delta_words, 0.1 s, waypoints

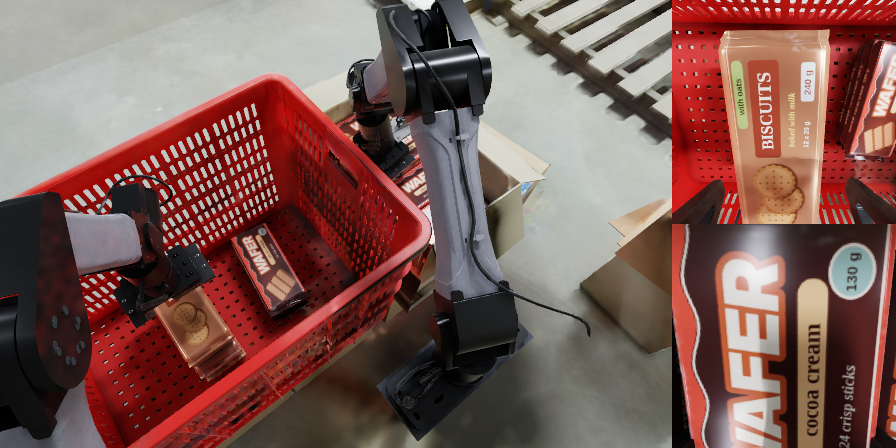R 104 735 570, 23 96 17, 62 -1 -79, 77. L -272 683 260, -9 99 13, 79 0 61, 91. Camera 911, 0 87 50, 100 0 0

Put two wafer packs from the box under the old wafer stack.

R right 1 up 41 near 1 tipaway 0 close 6 L right 26 up 26 away 21 tipnear 1 cw 1 open 1
